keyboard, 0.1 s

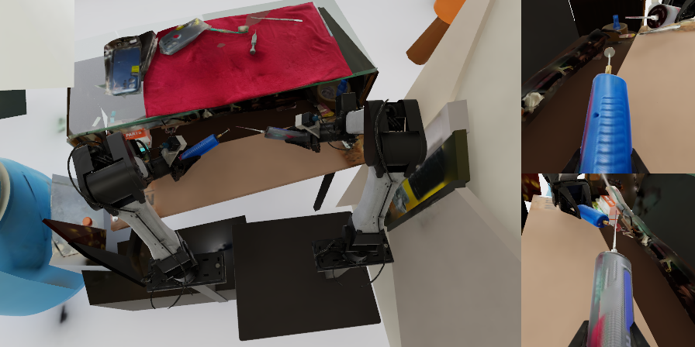R 70 755 526, -95 29 11, 5 -21 98, 31. L -227 785 487, 76 28 59, 57 16 -80, 37. Camera 889, -2 88 47, 100 2 0

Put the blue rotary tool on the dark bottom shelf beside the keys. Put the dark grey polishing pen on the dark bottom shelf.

R> a2 f6 w3 q1 x31 L> r1 x37
